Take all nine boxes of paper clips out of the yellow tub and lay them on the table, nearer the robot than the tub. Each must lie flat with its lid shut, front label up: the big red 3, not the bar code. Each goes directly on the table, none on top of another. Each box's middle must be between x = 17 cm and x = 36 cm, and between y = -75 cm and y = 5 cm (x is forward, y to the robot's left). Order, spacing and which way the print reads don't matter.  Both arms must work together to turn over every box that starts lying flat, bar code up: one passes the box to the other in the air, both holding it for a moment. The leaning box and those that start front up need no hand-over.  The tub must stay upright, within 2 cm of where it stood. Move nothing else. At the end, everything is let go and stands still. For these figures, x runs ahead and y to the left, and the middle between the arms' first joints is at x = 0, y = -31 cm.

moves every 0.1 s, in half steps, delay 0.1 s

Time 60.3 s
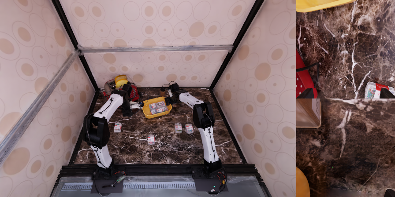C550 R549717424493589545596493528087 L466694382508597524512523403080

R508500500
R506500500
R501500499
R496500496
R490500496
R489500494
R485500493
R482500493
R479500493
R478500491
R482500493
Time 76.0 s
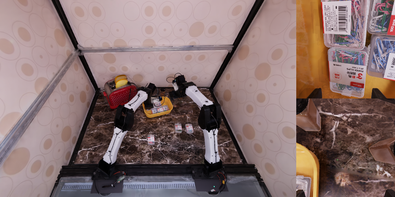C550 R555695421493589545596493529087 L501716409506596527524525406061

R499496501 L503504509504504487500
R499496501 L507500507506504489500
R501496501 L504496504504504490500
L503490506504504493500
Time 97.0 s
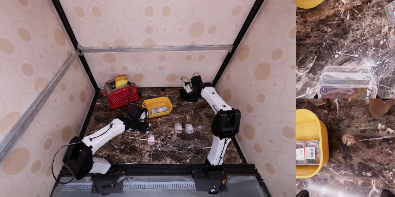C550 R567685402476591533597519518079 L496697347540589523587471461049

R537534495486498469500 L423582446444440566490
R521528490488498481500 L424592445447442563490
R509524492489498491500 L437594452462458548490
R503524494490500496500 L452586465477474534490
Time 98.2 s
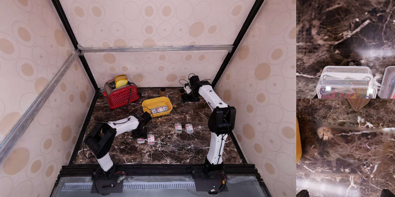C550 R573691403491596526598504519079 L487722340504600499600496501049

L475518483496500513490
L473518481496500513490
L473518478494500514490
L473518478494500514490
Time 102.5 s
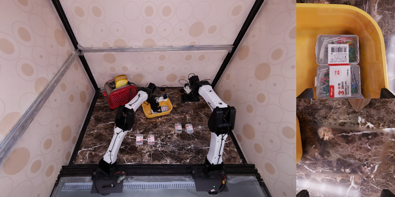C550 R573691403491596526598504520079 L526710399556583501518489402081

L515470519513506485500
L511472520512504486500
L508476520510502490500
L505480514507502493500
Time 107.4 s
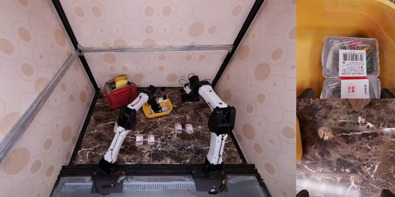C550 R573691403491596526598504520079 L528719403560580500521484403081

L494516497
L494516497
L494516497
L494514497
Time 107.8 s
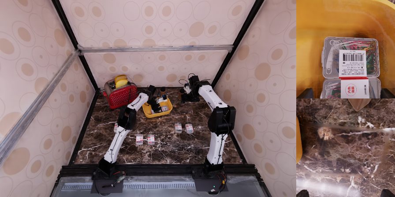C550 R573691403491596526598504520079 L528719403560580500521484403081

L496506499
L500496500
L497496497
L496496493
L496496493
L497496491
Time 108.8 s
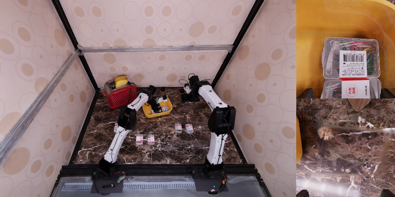C550 R573691403491596526598504520079 L529719404561579499521483404081

L493516496500500506500
L492520497500500508500
L493518496500500508500
L492518497500500508500
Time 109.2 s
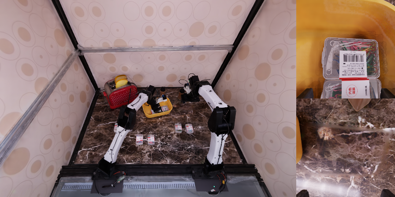C550 R573691403491596526598504520079 L529720404562579499521482404081

L493518496500500508500
L492518497500500508500
L493518496500500508500
L493518496500500508500
L493518496500500508500
L493518496500500508500
L496500499501500507500
L497480500501498504500
L497478500
L497478500
L497478494
L499478490
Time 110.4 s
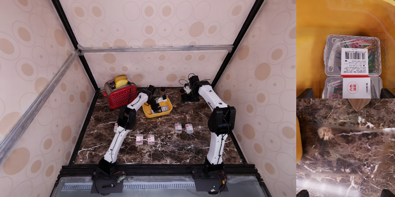C550 R573691403491596526598504520079 L528719404560580500522483404081

L500478489
L499478490
L499478493
L500478492
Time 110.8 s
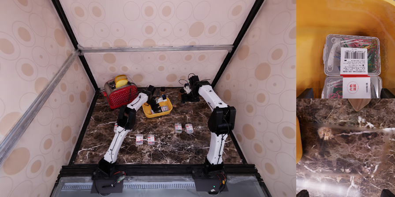C550 R573691403491596526598504520079 L528719404560580500522483404081

L499478493
L499478493
L499478493
L500480494
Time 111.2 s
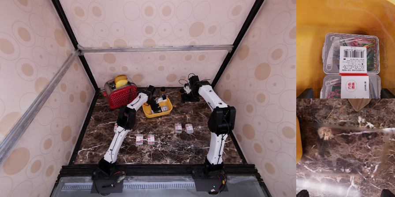C550 R573691403491596526598504520079 L527719403559580499523483404081

L503478497
L507478502504502496500
L510476504506502494500
L510478504506502494500
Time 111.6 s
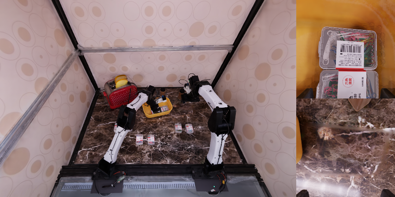C550 R573691403491596526598504520079 L526719402558582499523482404081

L508484506504502493500
L506490506503502494500
L506496506
L506496506
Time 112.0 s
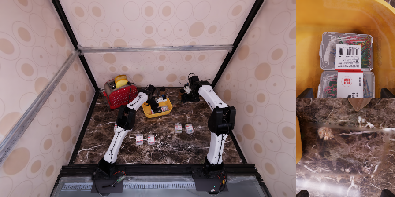C550 R573691403491596526598504520079 L527717402558581500523483404081

L506498506
L504500504
L501504501
L499506501
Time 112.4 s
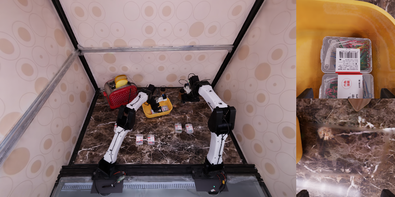C550 R573691403491596526598504520079 L528716402560580500522484404081

L499508501
L499508501
L500508500
L499510499
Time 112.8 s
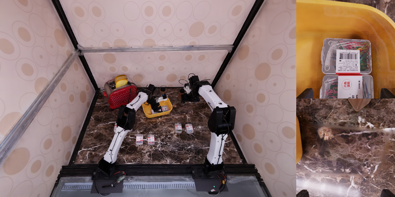C550 R573691403491596526598504520079 L528715403560580500521484404081

L499512499
L499512499
L500514494
L500514492
L499518493
L497522491
L497520494
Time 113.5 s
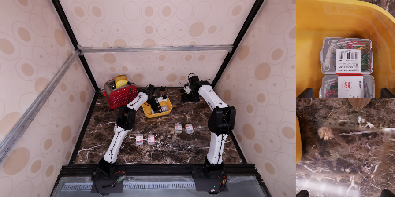C550 R573691403491596526598504520079 L528717402560580500521484404081

L499522496
L499522496
L500522497
L499518496
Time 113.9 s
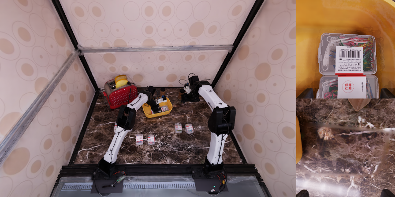C550 R573691403491596526598504520079 L528720402560580500521484404081

L499516496
L497520494
L497518494
L497516494
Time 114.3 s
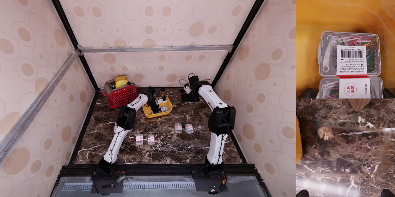C550 R573691403491596526598504520079 L528722402561580500521484404081

L497514494
L496514493
L497514491
L496514493
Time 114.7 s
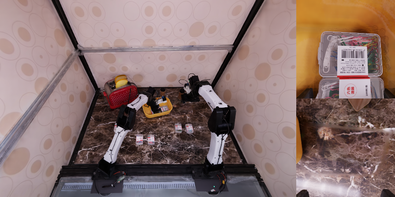C550 R573691403491596526598504520079 L528722403561579501521485403081

L496514493
L494514491
L494514491
L493514490496498504500
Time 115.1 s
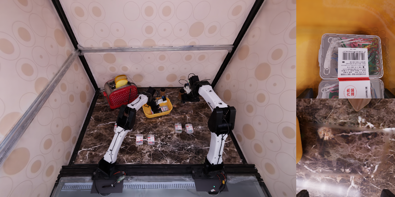C550 R573691403491596526598504520079 L529722403562579501521485403081

R500498500500500500483 L496510493496498504460
R500498500500500500483 L496508496497500503460
R500500500500500500489 L496506496497500503460
L496506496496498504460
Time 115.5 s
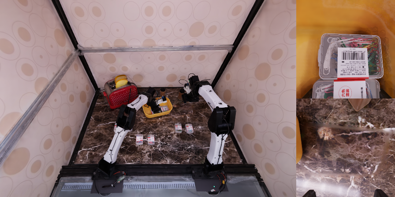C550 R573691403491596526598504520063 L529722403562578501520485403070

L497494497499496501460
L496480499503494500490
L496456499
L496432501
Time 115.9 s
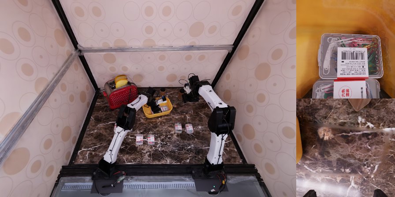C550 R573691403491596526598504520063 L528722403562578502521485403070

L491382508514496492490
L486336514526496483490
L455326482530500482490
L429332452530504482490
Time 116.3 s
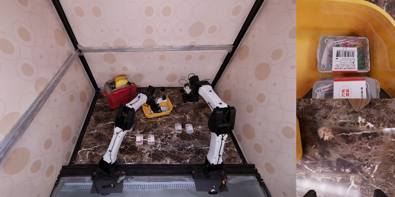C550 R573691403491596526598504520063 L527714401563578503521487403070

L402378419521508488490
L395420406514512492490
L396454395507516496490
L397470388504520499490
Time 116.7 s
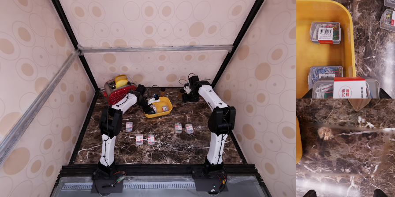C550 R573691403491596526598504520063 L511699386565576505519491402070

R486500500 L396470381501520499490
R473500498 L393468375501520499490
R432504496503500500500 L394468371501520499490
R401506496 L393472367500520500490
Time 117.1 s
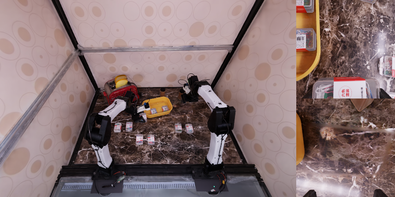C550 R570691402491596526598504520063 L493699367563578499513488402070

R367508495504502501500 L395482363497522500490
R354512496503506503500 L395492360494522500490
R350516503503510503500 L417540380496520499490
R353524509501512501500 L438584401496518499490
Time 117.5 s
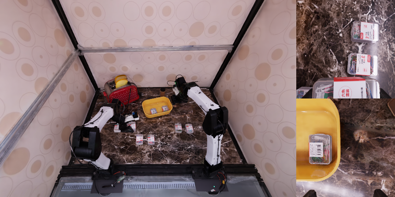C550 R548689399489595529597504525063 L474699348561579495508488401070

R357544505499512499500 L468604439497514497490
R360554499496512499500 L485602479506510497490
R383568500496512496500 L496576510511508497490
R402580500494512494500 L497556520513504499490
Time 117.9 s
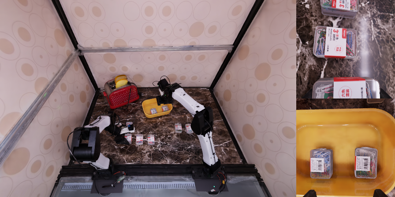C550 R521691399486594532597506525063 L469715335561578486502481402070

R443578502494514494500 L497534520511502500490
R470572507494512494500 L497524514508500500490
R493550510497510494500 L497520508
R498536513499508496500 L497520503
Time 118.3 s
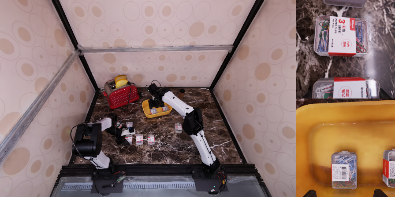C550 R510699397488595529597505522063 L469721338561578490500487401070

R501530516501506496500 L497514500
R500528514 L497506500
R500530514 L496504499
R500530511 L496504499
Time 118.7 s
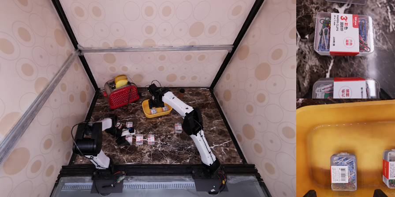C550 R510700398489595530598505521063 L469723338562578490500487401070

R500528508 L496504499
R500518506 L496504499
R499504504 L497504500
R500494503 L496504499
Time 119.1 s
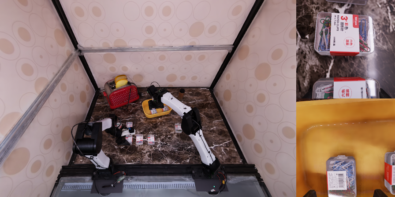C550 R511704399491595530598503519063 L469723338562578490501487401070

R499494501 L497504497
L497504497
L499504499
L499504499
R500504497497498500500 L499496499499502501514
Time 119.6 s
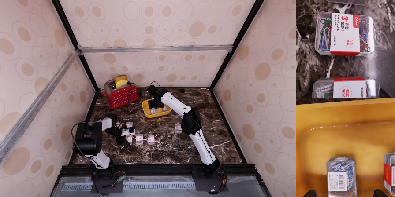C550 R510704399491595530598503519063 L469723338562578490501487401070

R499508496 L499490499499502501510
R496526493492496494500 L499478499499502501509
R493542487486494491500 L499466499
R493558484483492488500 L500436500
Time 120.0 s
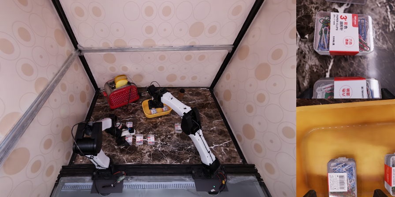C550 R510704400491595530598503519063 L469723338562578490500487401080

R498568475480490488500 L501408501
R500554472482490490500 L501410501
R500538477489492494500 L508408503497498491500
R497530483492494497500 L511408503493498484500
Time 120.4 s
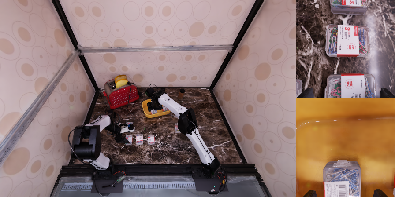C550 R509712399495597525598500521063 L468714340561579492500490401080

R499528484493494498500 L515408507493498482500
R499534484493494498500 L524402524498496469500
R499540484493494498500 L533406532496496459500
R497528486494494500500 L529428522495496463500
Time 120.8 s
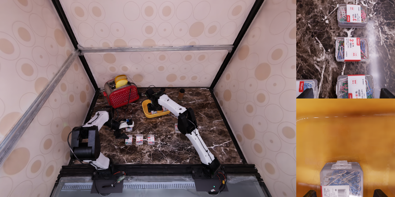C550 R510715399496597524598499521062 L469704345566575493499491400080

R497522489494494500500 L531434526496496462500
R496518490496496501500 L532436525496496462500
R497518489494496500500 L532432533498496460500
R499518484494496500500 L528434532499496465500
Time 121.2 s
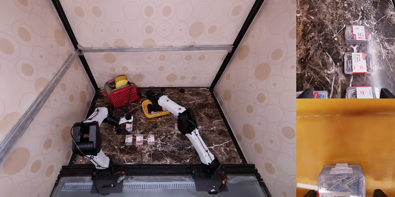C550 R509717399495597524598499522062 L472698350576564493499491400080

R499518484493496498500 L524440524499496467500
R500518483493496498500 L521444519498496472500
R499512484494496500500 L520448514498496475500
R499512484494496500500 L518452513498498477500
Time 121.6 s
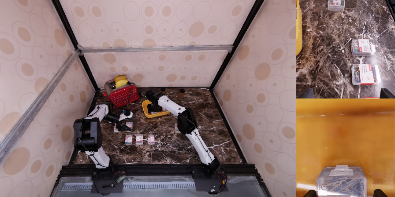C550 R509718399495597524598499522062 L475694354583556494498492400080

R500510486494496500500 L515454510497498480500
R497500491 L514456512497498480500
R499494496 L514456512497496480500
R500494497 L513458510496496482500
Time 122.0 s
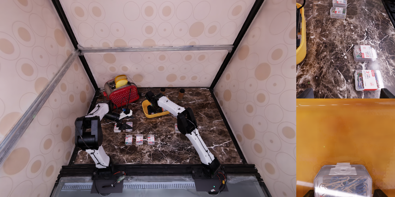C550 R509720397496598522597499523062 L476691356586551495498493400080

R500496497 L510462507496496484500
R500496497 L508464503496496487500
R501494499 L507466502495496489500
R501494499 L507468502496496490500
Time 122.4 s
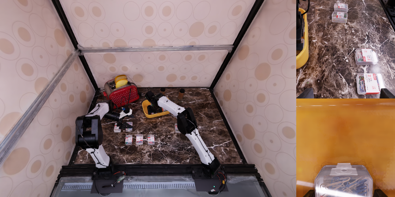C550 R509720397495598522597500523062 L477690357588548495498494400080

R501494499 L507468502496498490500
R501496499 L506474500496498493500
R501496499 L504482499497498494500
R501496499 L503492497
